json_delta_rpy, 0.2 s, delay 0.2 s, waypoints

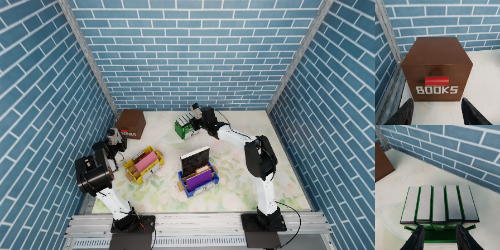R 526 15 170, 71 49 -50, 56 -83 -1, 38. L 434 441 124, 97 -13 -18, -13 -99 1, 59. Camera -130 60 895, 65 -1 -76, -1 -100 1

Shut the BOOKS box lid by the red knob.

{"right": {"position": {"x": -0.1, "y": -0.1, "z": -0.8}, "rotation": {"roll": 0.1, "pitch": 0.7, "yaw": -0.2}}, "left": {"position": {"x": 0.2, "y": 0.1, "z": 3.3}, "rotation": {"roll": 0.6, "pitch": -1.1, "yaw": -0.8}}}
